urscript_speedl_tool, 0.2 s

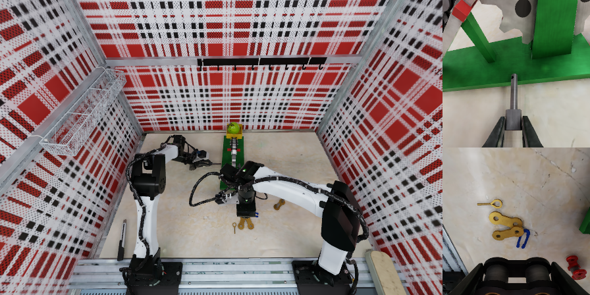R 87 697 261, 5 100 -3, 4 3 100, 72. L -79 758 524, 87 48 7, -6 25 -97, 18. Camera 806, -1 77 64, 100 1 0

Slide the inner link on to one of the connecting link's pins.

speedl(in_tool([-0.110, -0.007, -0.013, -0.02, 0.01, 0.58]), a=5) # right
rq_move(102) # right
speedl(in_tool([0.000, 0.000, 0.000, 0.00, 0.00, 0.00]), a=5) # left
rq_move(248) # left
